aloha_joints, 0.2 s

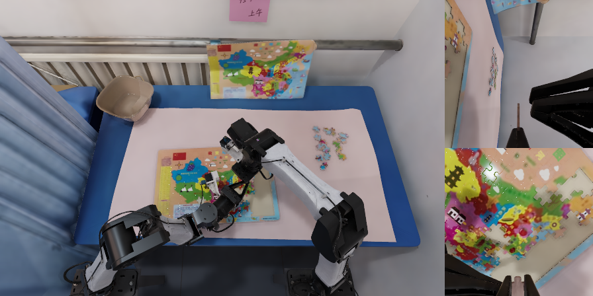R joints 34 111 98 -69 -1 -11, 329 -111 128, 10 10 -99, 70 -71 0, 13. L joints -62 127 53 74 -17 -90, 297 -114 105, 70 -71 -1, 0 -2 100, 1. Camera 24 -48 904, 45 1 -89, 0 -100 -2
[-1.084, 2.224, 0.924, 1.286, -0.290, -1.569, 0.01, 0.597, 1.936, 1.702, -1.200, -0.025, -0.186, 0.13]

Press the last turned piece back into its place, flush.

[-1.085, 2.223, 0.925, 1.285, -0.293, -1.386, 0.00, 0.595, 1.950, 1.862, -1.358, -0.028, -0.190, 0.12]
